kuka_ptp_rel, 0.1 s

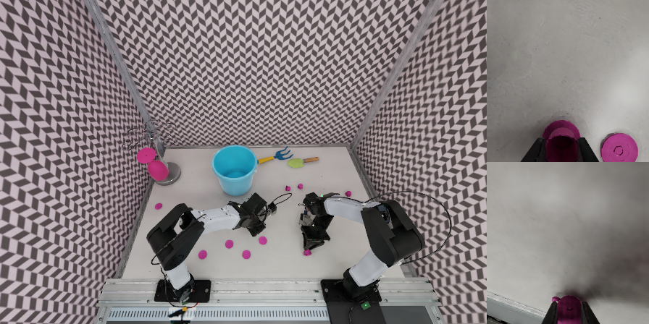R joints 20 96 46 -57 -21 10, 152 -183 22, -39 24 -89, 6 -96 -29, 20. L joints -47 99 53 -18 5 11, 243 12 37, 20 -38 -90, -87 -50 2, 26. Camera -102 65 887, 64 2 -77, 0 -100 -2

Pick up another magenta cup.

R: GRIP(14.3)
L: PTP_REL {A1 -0.05, A2 0.06, A3 0.03, A4 0.04, A5 -0.03, A6 -0.04}
L: GRIP(18.8)
